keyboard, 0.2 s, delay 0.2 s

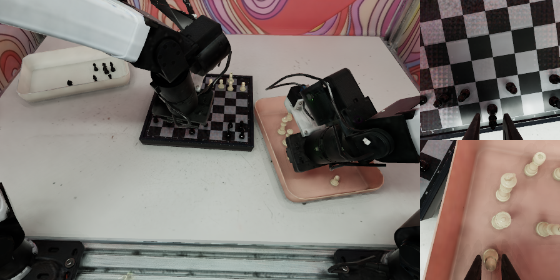R 174 453 364, -18 82 55, 95 0 32, 19. L -40 423 423, 9 92 38, 97 1 -25, 21. Camera 483, 0 75 66, 100 0 0

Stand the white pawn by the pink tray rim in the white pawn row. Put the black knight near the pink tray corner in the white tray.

R> d1 r21 x1 L> d3 r18 w1 e1
